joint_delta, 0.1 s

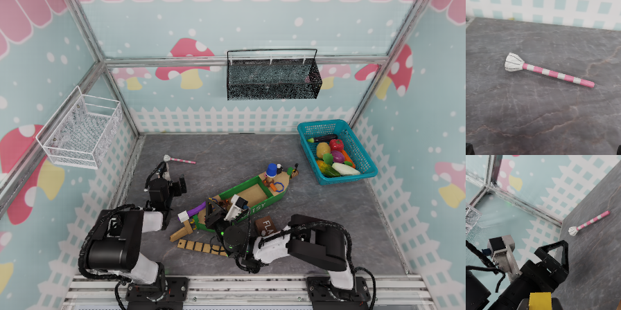R joints 75 116 51 67 46 60, 243 130 169, 88 48 1, 24 -42 -87, 12. L joints -2 88 23 44 -5 -4, 392 310 100, 92 7 -38, 10 -99 4, 93. Camera -118 47 886, 63 0 -78, 0 -100 0

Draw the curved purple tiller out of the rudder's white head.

R484482468515487500488
